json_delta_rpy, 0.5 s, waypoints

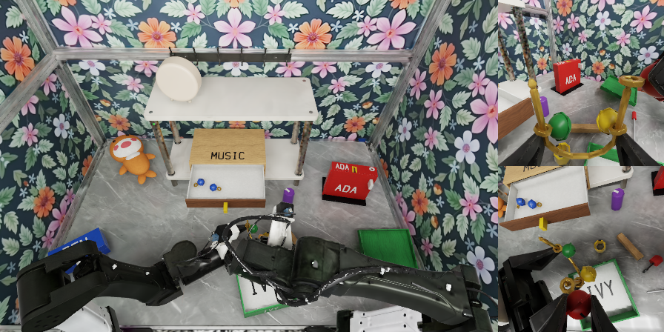R 163 -91 249, 68 15 -72, -6 -96 -26, 23. L 210 -55 187, 48 -88 0, -88 -48 0, 68. Camera -130 -44 883, 64 -1 -76, 0 -100 1

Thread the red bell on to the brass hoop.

{"right": {"position": {"x": 2.1, "y": 0.9, "z": 5.4}, "rotation": {"roll": 0.4, "pitch": -0.9, "yaw": 0.2}, "grip": 0.13}, "left": {"position": {"x": 0.6, "y": 0.2, "z": 1.0}, "rotation": {"roll": -0.1, "pitch": 0.1, "yaw": 0.2}, "grip": 0.61}}
